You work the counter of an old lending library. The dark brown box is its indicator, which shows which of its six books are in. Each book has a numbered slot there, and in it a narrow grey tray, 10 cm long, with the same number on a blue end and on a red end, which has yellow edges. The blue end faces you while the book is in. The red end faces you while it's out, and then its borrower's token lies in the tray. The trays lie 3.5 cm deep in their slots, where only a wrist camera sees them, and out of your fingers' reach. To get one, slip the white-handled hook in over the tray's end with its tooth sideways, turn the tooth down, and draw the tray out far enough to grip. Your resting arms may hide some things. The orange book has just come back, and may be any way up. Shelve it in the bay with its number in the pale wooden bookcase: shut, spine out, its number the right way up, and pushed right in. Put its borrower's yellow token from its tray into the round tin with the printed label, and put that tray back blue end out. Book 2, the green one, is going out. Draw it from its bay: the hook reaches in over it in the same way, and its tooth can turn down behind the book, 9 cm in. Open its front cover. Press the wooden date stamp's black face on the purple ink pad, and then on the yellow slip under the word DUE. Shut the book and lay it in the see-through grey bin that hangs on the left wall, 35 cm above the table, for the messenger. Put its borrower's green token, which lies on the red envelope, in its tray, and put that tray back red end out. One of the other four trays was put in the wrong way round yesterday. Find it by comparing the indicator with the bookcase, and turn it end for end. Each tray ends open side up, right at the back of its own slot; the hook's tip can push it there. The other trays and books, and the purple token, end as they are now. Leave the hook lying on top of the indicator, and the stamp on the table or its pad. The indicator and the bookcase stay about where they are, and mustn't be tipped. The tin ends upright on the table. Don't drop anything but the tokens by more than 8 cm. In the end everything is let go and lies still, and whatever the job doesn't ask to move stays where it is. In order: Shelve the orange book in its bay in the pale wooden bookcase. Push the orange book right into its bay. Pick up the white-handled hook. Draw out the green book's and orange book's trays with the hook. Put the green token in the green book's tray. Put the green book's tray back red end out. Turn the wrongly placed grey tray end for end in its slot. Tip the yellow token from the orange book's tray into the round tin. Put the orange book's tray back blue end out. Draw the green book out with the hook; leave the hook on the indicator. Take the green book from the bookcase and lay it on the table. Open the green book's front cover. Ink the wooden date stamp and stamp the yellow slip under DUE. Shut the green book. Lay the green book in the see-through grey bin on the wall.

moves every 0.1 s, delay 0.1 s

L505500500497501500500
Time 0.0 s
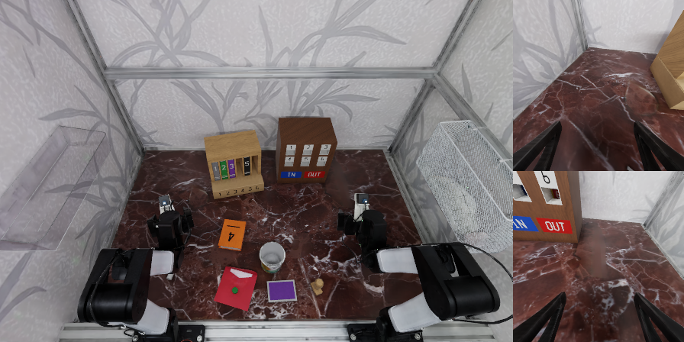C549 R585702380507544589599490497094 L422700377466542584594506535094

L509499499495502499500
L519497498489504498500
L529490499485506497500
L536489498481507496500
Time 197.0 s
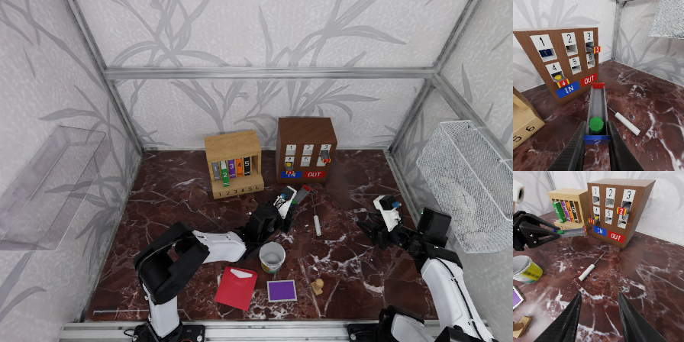C549 R578676358441544568577503564051 L528682374568527569571500430028

R462485495507470504500 L493476460506533494490
R462485494507470505500 L492477459506533494490
R463486493506470506500 L491479458506534494490
R463487492505470506500 L490481458506534495490
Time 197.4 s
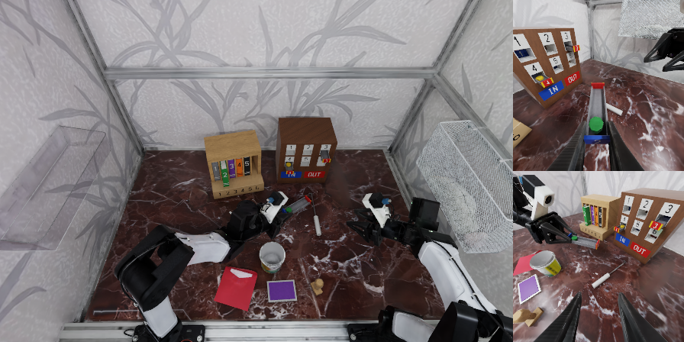C549 R569675358425540553559502581051 L524682367583526550553498415028

R464487492505470506500 L489483456505534495490
R464487490505470507500 L488485454505534496490
R465488489505471507500 L488488455504533496490
R465489488504472507500 L488491456503531497490
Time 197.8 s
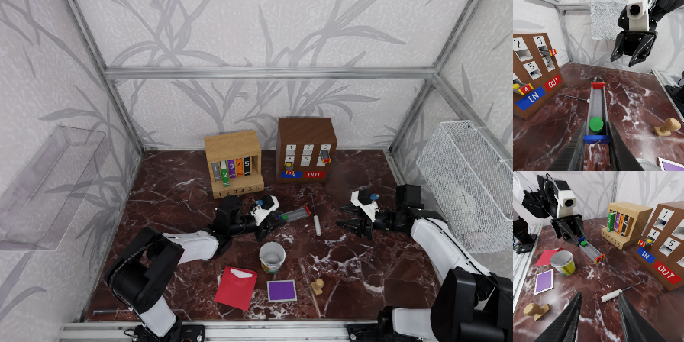C549 R559673358412537531533500594051 L520680359594522526527498404028

R467492484502476506500 L491492463503525498490
R471494482500480505500 L494491469503519498490
R478496482498485505500 L496488477503513497490
R483497485497490504500 L498486484504509497490
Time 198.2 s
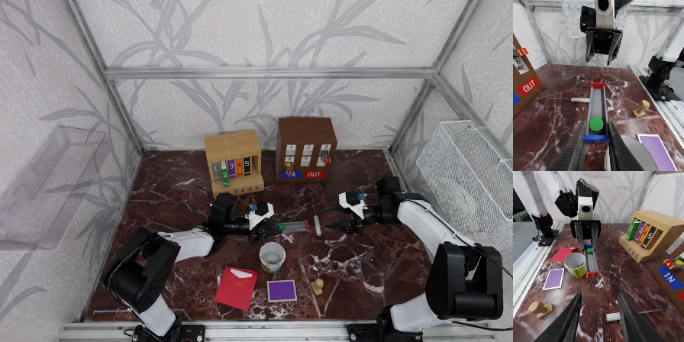C549 R549673355407535509508496600051 L517682351597522504505496400028

R486498487497493503500 L498486488504506497490
R487498488497495503500 L499486491504504497490
R489499488496496503500 L499485492504503497490
R490500488496497502500 L499485493504502497490
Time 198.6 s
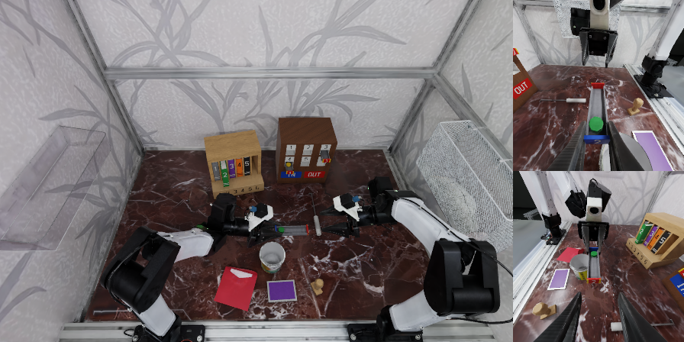C549 R546673352406535503502496600051 L517682350598522502503496400028

R492499490496498502500 L499485493504502497490
R492499490496498502500 L499485493504502497490
R492499491496498501500 L499485493504502497490
R493499492496498501500 L499486493504502497490
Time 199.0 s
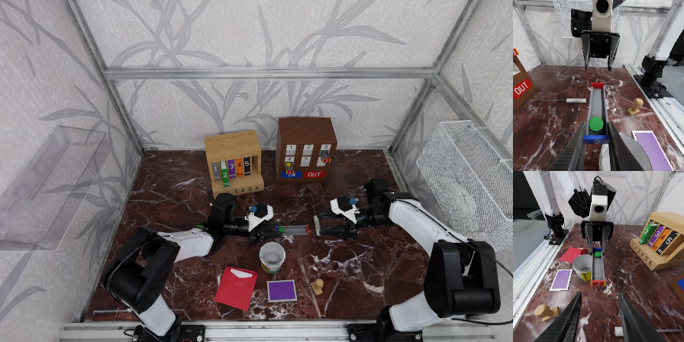C549 R545674351406535502501497600051 L517681350598522502503497400028

R495498493497499501500 L499488494503502498490
R497498494497500501500 L499495495
R498498495497500501500 L499500496
R497498495497499501500 L499500496
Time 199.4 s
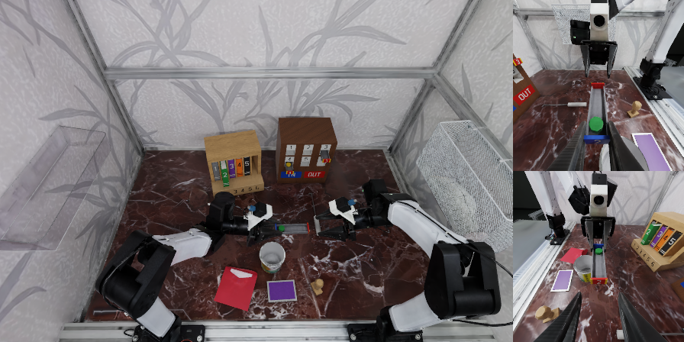C549 R544674350406535501500497600051 L517678349598520502502500400028

R497498495497499501500 L499500496
R497498495497499501500 L499500496
R498498495497499501500 L499500496
R497498495497499501500 L499500496
R497498495497499501500 L499501497
R497498495497499501500 L499501497
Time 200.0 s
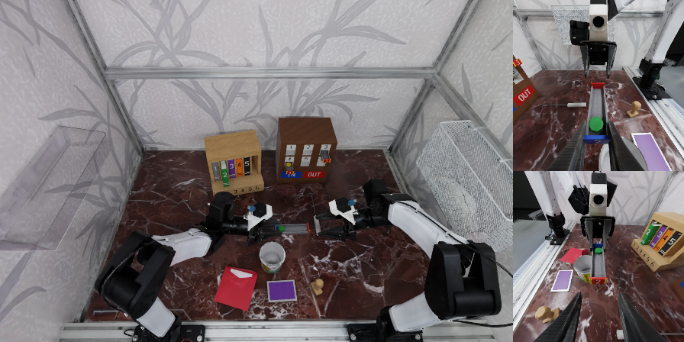C549 R544674350406535501500497600051 L517678349598520501501500400028

R497498495497499501500 L500502498
R498498495497499501500 L500502499
R498498496497500501500
R499498497497500501500
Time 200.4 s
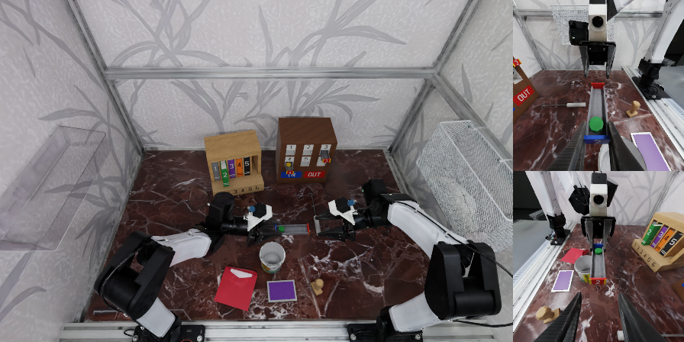C549 R543674350406535500500498600051 L517678349598520501501500400028

R499498497
R499498497
R499498497
R499498497
R499498497
R499498497
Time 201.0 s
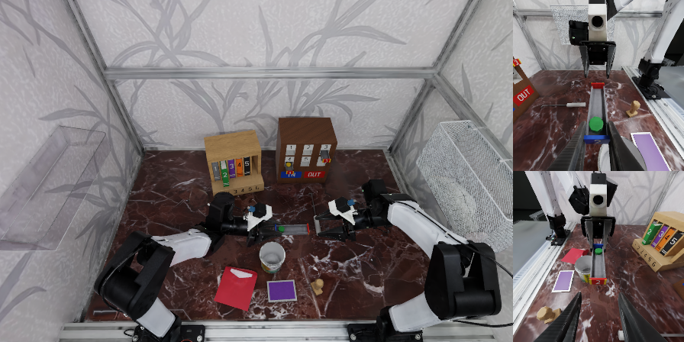C549 R543674349406535500500499600051 L517678349598520501501500400028

R499498498
R499498499
hold
hold
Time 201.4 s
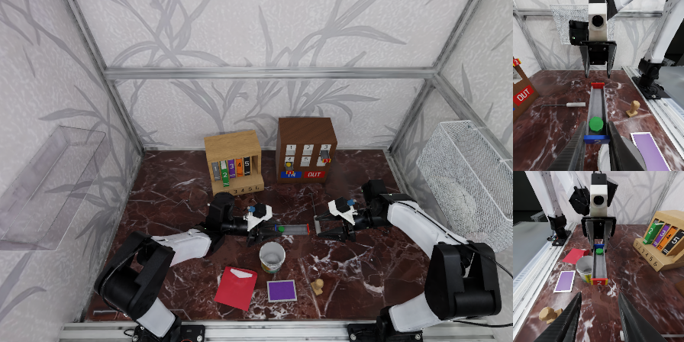C549 R543674349406535500500500600051 L517678349598520501501500400028

R497500500
R494501499
R494501500
R493501501
R493501504501500501500
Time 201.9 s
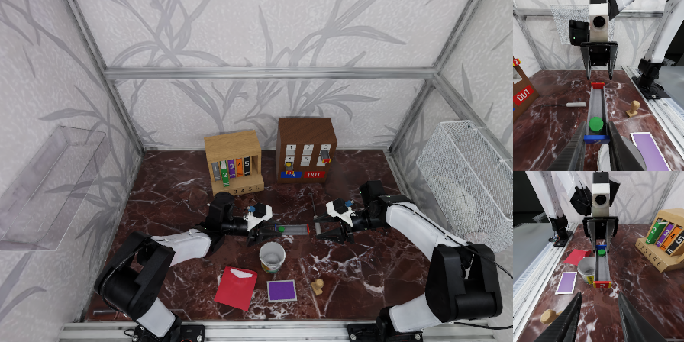C549 R542675348406535499499502600051 L517678349598520501501500400028

R492503503
R492503504
R492504504
R492502505502500500500
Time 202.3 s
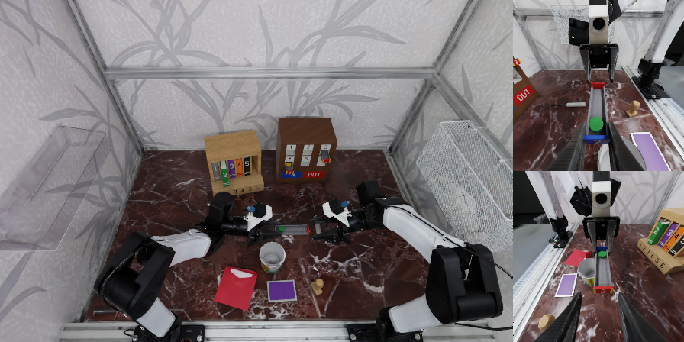C549 R539676347406534497498503600051 L517678349598520501501500400028

R492502505
R492503505
R492504504
R492504505
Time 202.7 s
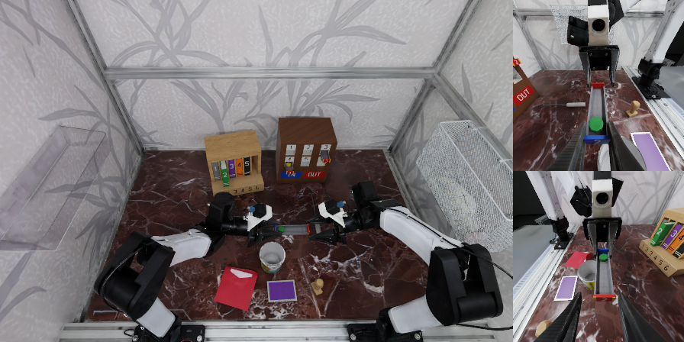C549 R536676347406533496497505600051 L517678349598520501501500400028

R492504506503501498500
R495504507503501498500
R496504507503501498500
R496505507503501498500
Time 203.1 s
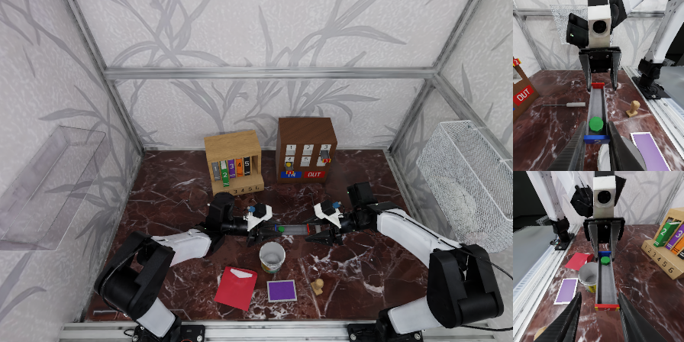C549 R534676347406533495497505600051 L517678349598520501501500400028

R497505506503501498500
R499505506503501498500
R500505506502502498500
R501505506502502499500
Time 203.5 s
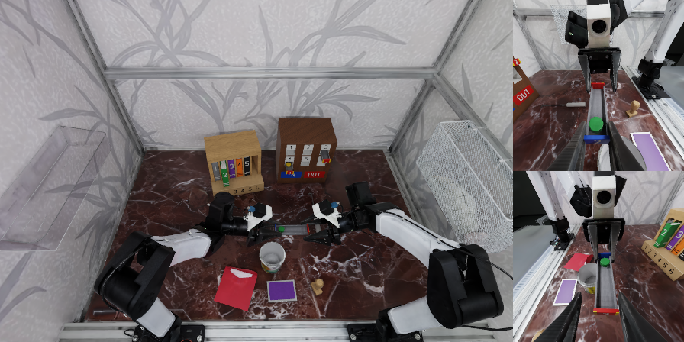C549 R533677347406534495496505600051 L517678349598520501501500400028

R501505506502501499500
R501504505503501499500
R501504505503501499500
R501504505503501499500
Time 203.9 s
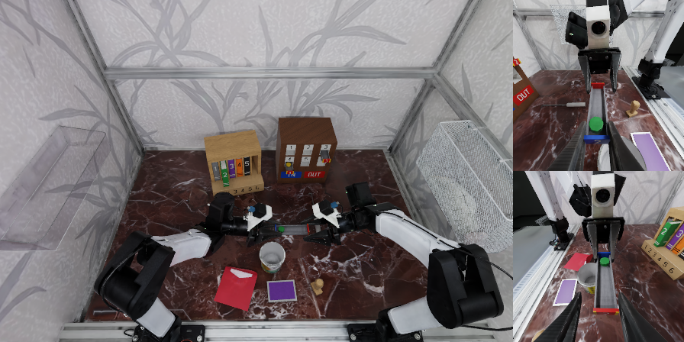C549 R533677347406534495497505600051 L517678349598520501501500400028

R501504505503501499500
R501503505503501499500
R501503506503501499500
R501503505503501499500
R501503505
R501503505
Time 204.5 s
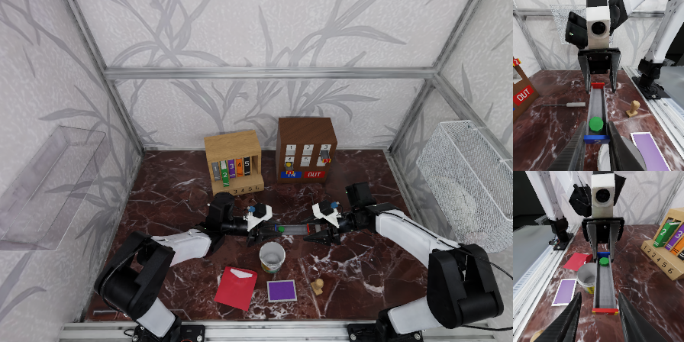C549 R533677347406533496497504600051 L517678349598520501501500400028

R501503504
R501503504
R501503504
R501503504
R501503504
R501503504
R501503503
R501503503
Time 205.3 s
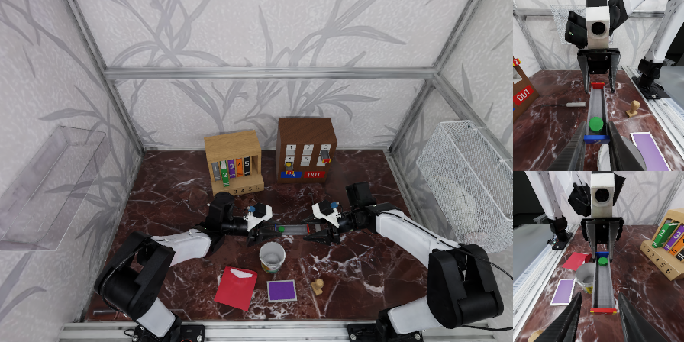C549 R533677348406534497497502600051 L517678349598520501501500400028

R500502502
R500502501
hold
hold
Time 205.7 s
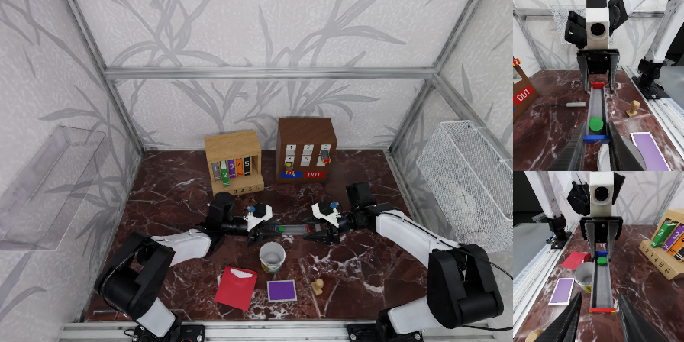C549 R533677348406534497497502600051 L517678349598520501501500400028

hold
hold
R501501501499500499460
R500501500499500499460
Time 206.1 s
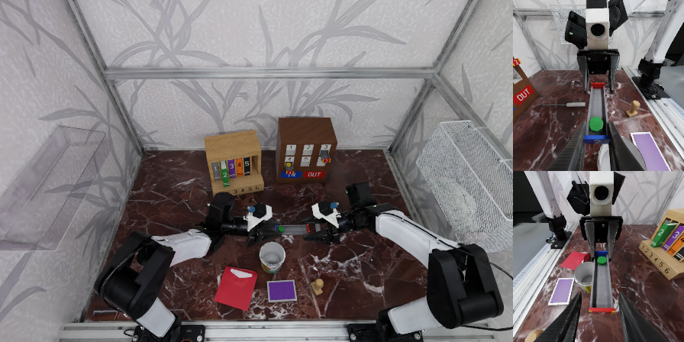C549 R533678348406534497497502600033 L517678349598520501501500400028

R500501500499500500467
R500501500499500500473
R500501500499500500473
R500501500499500500473
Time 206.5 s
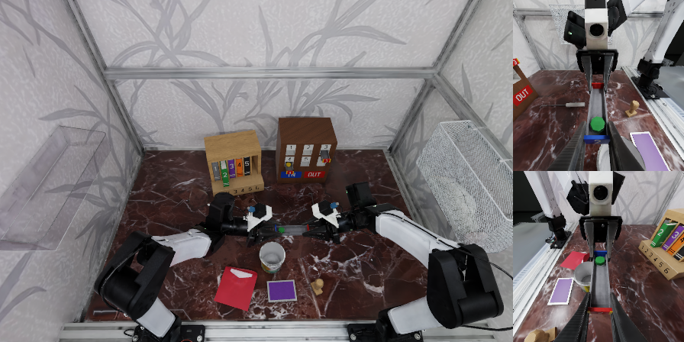C549 R533678348406535497498501600027 L517678348598520500500499400028

L500500501500500500530
L500500501500500500530
L500500501500500500526
hold
hold
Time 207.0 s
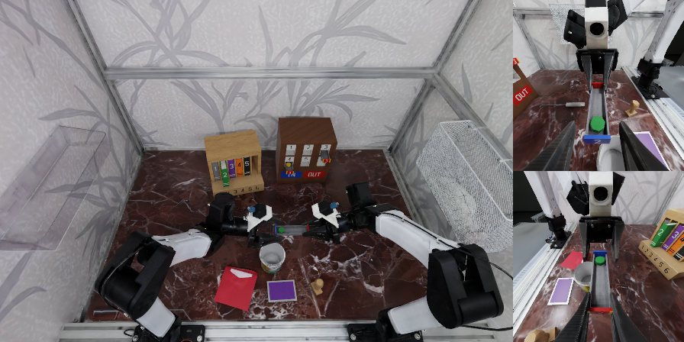C549 R533678348406535497498501600027 L517678348598520500500499400057

hold
L494498500
L489497500
L476495500
L466492498
L465489494
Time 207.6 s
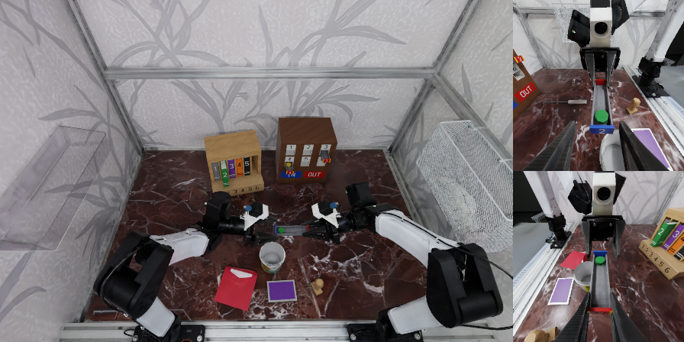C549 R533678348406535497498502600027 L511679351598520502503499400057

L470488491501503499500
R501499502500503500490 L482493489500504499500
R502499505500505500490 L490497489499504500500
R504498513502512501490 L496499490499503500500
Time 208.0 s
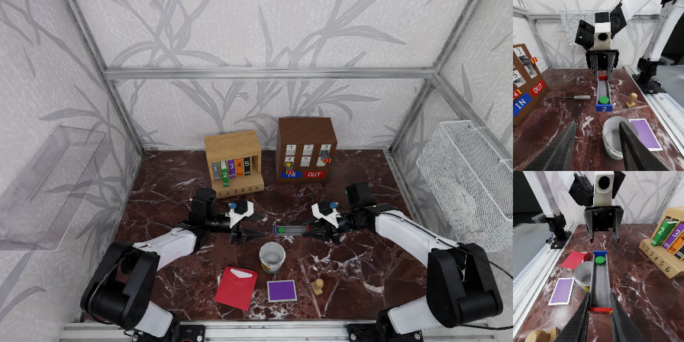C549 R533679348406535497499505600027 L504676350598520502502500400057

R505494520505518502490 L497497492
R506489527508523503490 L498495494
R507485535510526504490 L498495494
R507482540510529505490 L498495495
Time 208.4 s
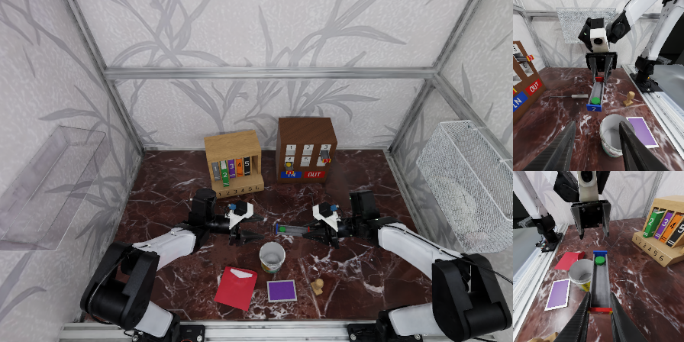C549 R534682351407535513516506599027 L504677350598520501501499400057

R508481542511530505490 L498494495
R509479542511531506490 L498494495
R510476542512531506490 L498495495
R509475540513531506490 L498494495
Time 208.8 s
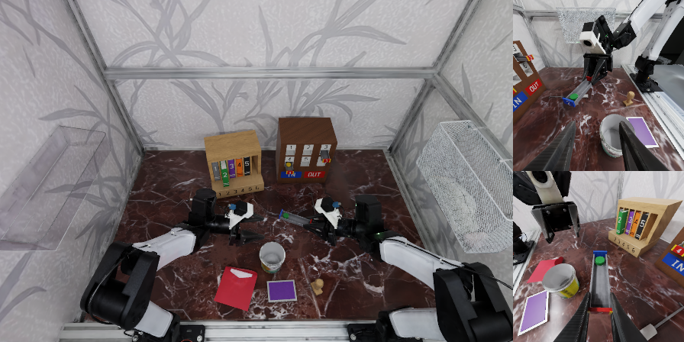C549 R537683360414534539543505590027 L504677350598520501501499400057

R510473539513531506490 L498494495
R511472539514531506490 L498494495
R513472539514532506490 L498494495
R514474539513532506490 L498494495
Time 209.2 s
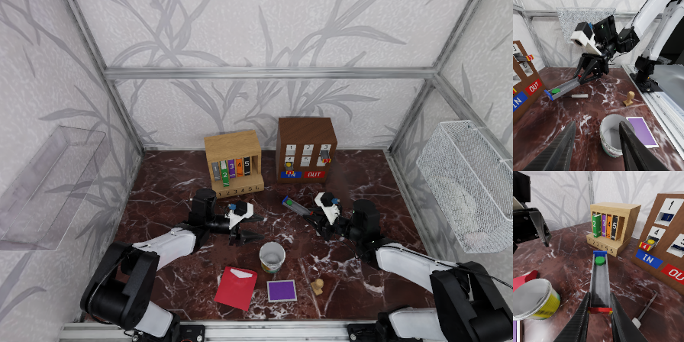C549 R538681368427530562565502576027 L504677349598520501501499400057

R516477538512533506490 L498495496
R517478537511533506490 L498498497
R518477535512533507490
R519475535512533507490
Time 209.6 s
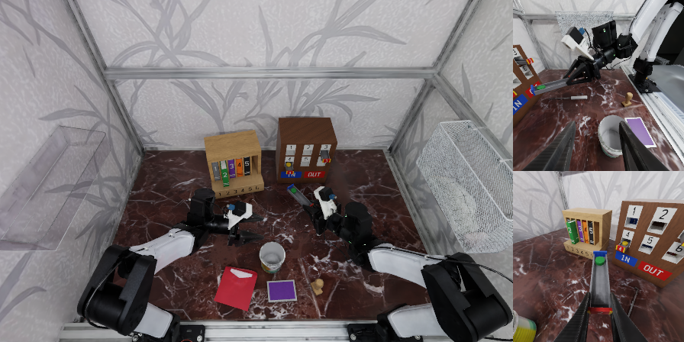C549 R540682376445527579582500557027 L503675348598519500500500400057

R519471536513533508490
R517467538514530508490
R515463540514526508490
R513463539513519507490
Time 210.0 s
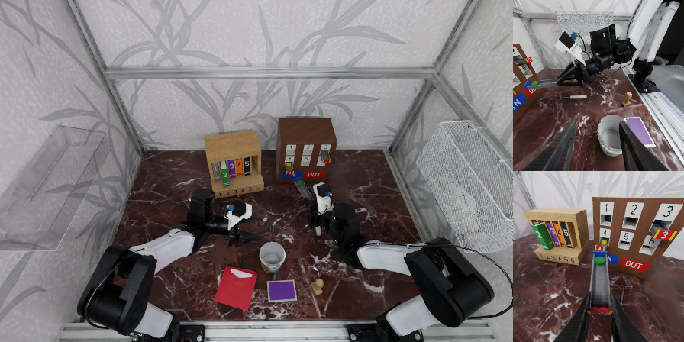C549 R543684385467525591594499534027 L503675348598519500500499400057

R510466536512513506490
R507469529511508505490
R505473524510506504490
R505473521510505504490
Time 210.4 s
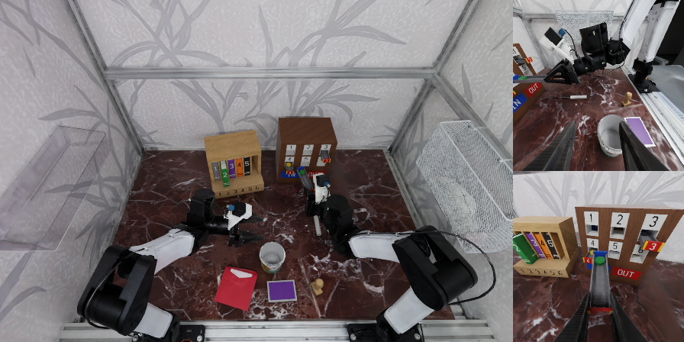C549 R544682392473522594596500527027 L503675348598519500500499400057

R504473520510504504490
R503473519510503504490
R503473518510503504490
R501473517509502504490
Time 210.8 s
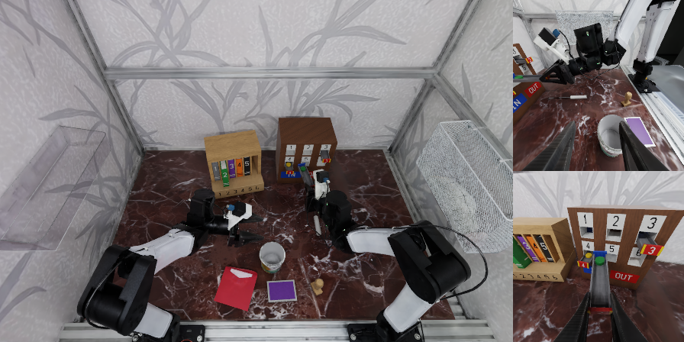C549 R545682396475522594597500525027 L503675348598519500500500400057

R501473517509502504490
R501473515509502504490
R501476512508502503490
R501478508508502503490
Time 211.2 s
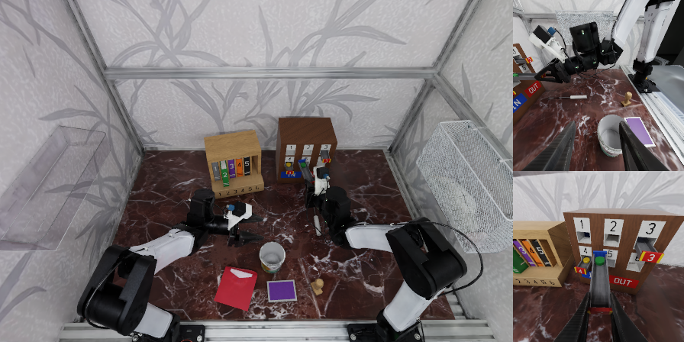C549 R545680399476520595597500525027 L503675348598519500500500400057

R501478507508502503490
R501478507508501503490
R501478507508502503490
R501478507508502503490
R501478507508502503490
R501478507508502503490
R501478507508502503490
R501478507508502503490
R501478507508502503490
R501479507508501503490
R501483505506501502490
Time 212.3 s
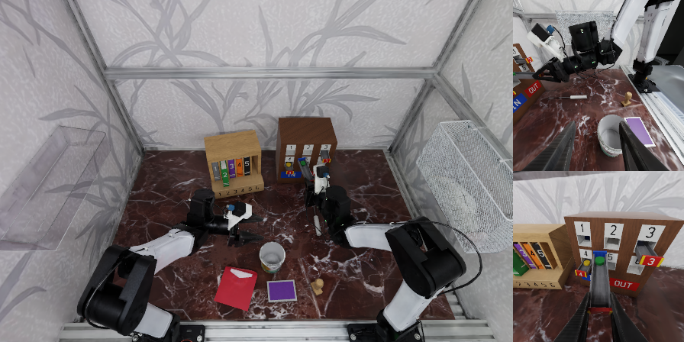C549 R544678400475518595597501525027 L503675348598519500500500400057

R502490503504501501490
R502495501
R502496501
R502497501
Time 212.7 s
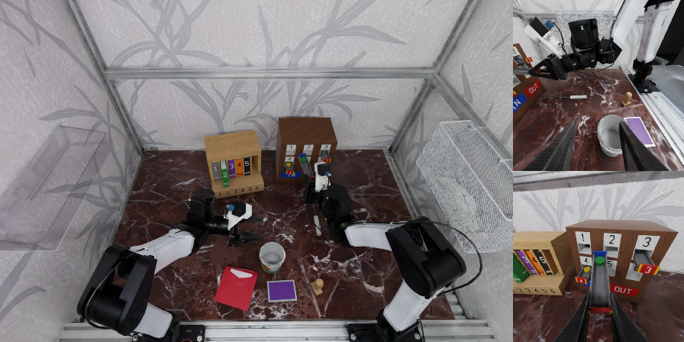C549 R544676400475514596597501525027 L503675348598519500500500400057

R502497501
R502497501
R502497501
R502497501
R502497501
R502497501
R501498501
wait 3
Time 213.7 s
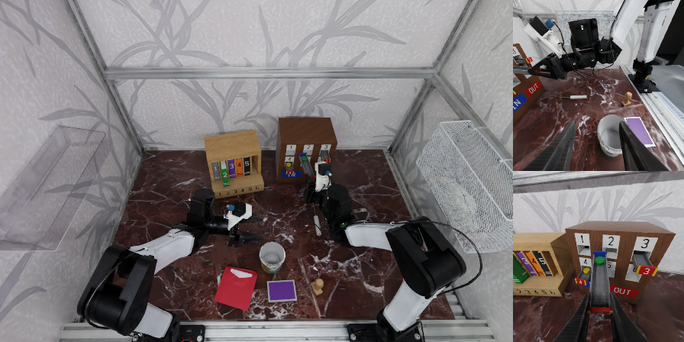C549 R545675401475513596597502525027 L503675348598519500500500400057

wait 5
R501501500
R502501501
R503501502
R503501503
R502500502
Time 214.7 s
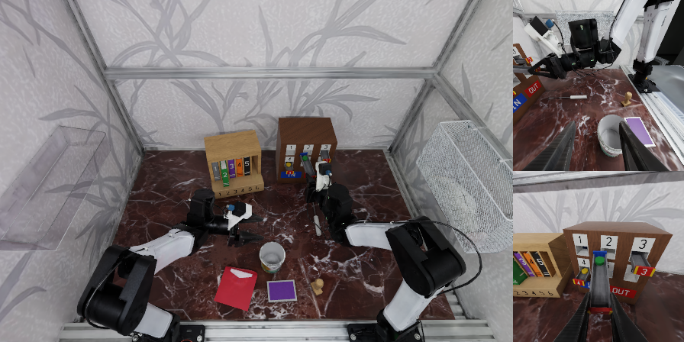C549 R546675401477513596597501523027 L503675348598519500500500400057

hold
hold
hold
hold
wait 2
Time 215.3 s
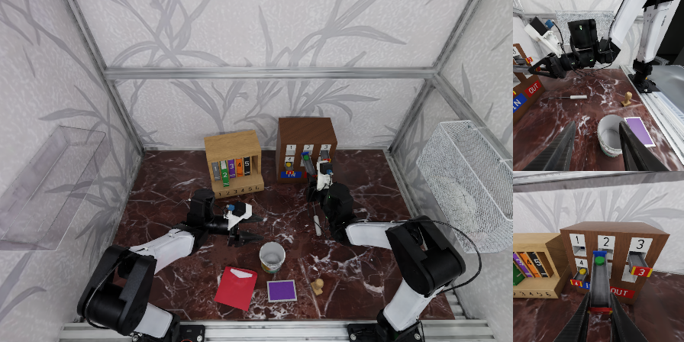C549 R546675402477513596597501523027 L503675348598519500500500400057

R502500501
R505500502500501500490
R506500502
R507500502500502500490
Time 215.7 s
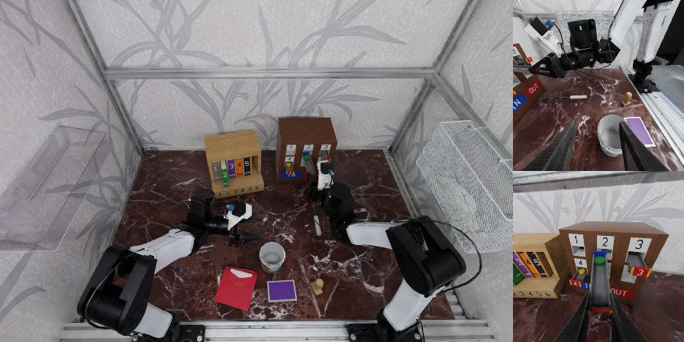C549 R548675402477513597597501523027 L503675348598519500500500400057

R507500502
R509501503500502500490
R509501503500503500490
R508501502
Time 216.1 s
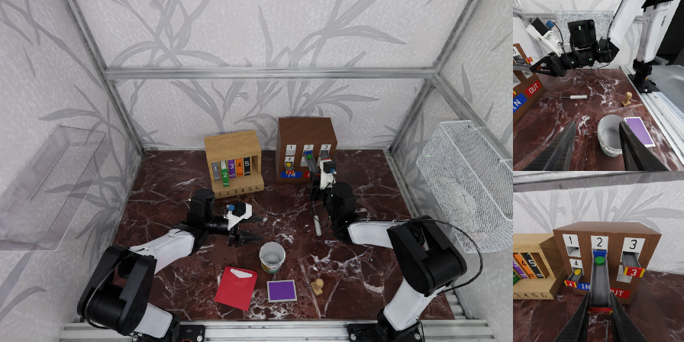C549 R549675403478513597598501522027 L503675348598519500500500400057

R510501503500503500490
R512501503500504500490
R511501503500504500490
R511501503500504500490
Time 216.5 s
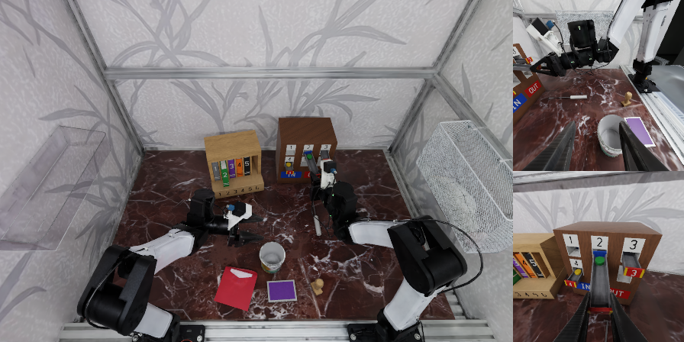C549 R550675403477513596597501523027 L503675348598519500500500400057

R510503503499505500490
R510505503499505500490
R508506504498508500490
R505508504497510500490
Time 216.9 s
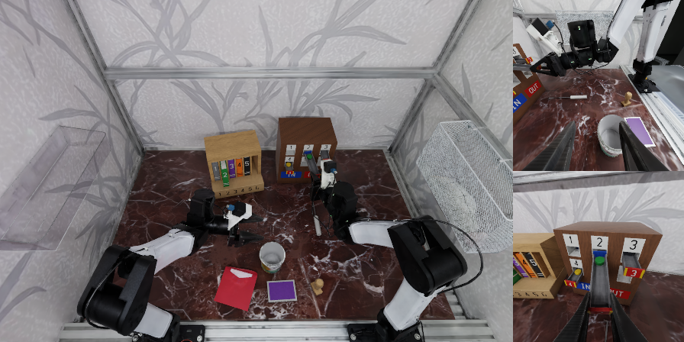C549 R550675403477513596597501523027 L503675348598519500500500400057

R506507504497510499490
R505507503496511500490
R504506502495512500490
R501506503494513500490
